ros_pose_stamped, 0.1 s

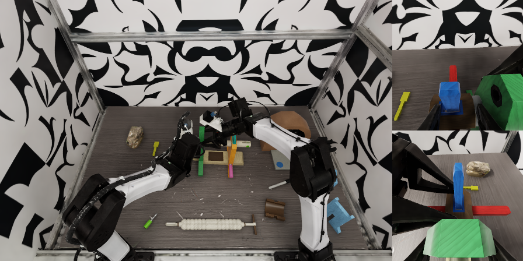R 417 32 172, 4 86 -50, 100 -5 0, 64. L 404 87 180, 91 -10 -41, -9 -100 2, 43. Camera -126 59 882, 63 0 -78, 0 -100 0
right_pose: {position: {x: 0.4172, y: 0.0324, z: 0.1718}, orientation: {x: -0.628, y: -0.597, z: -0.362, w: 0.344}}
right_gripper: {position: 0.0638}
left_pose: {position: {x: 0.4040, y: 0.0875, z: 0.1801}, orientation: {x: 0.838, y: -0.033, z: 0.543, w: 0.035}}
left_gripper: {position: 0.0430}

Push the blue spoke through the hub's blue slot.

right_pose: {position: {x: 0.4155, y: 0.0345, z: 0.1722}, orientation: {x: -0.627, y: -0.598, z: -0.364, w: 0.342}}
right_gripper: {position: 0.0500}
left_pose: {position: {x: 0.3926, y: 0.0945, z: 0.1859}, orientation: {x: 0.837, y: -0.026, z: 0.546, w: 0.025}}
left_gripper: {position: 0.0439}
